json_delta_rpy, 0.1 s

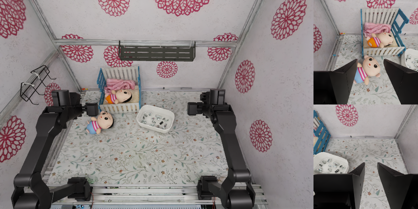R 353 -306 279, 77 1 -64, 0 -100 -1, 24. L 348 303 288, 77 -1 -63, -1 -100 1, 51. Camera -126 -65 881, 63 0 -77, -1 -100 0

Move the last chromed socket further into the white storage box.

{"done": true}
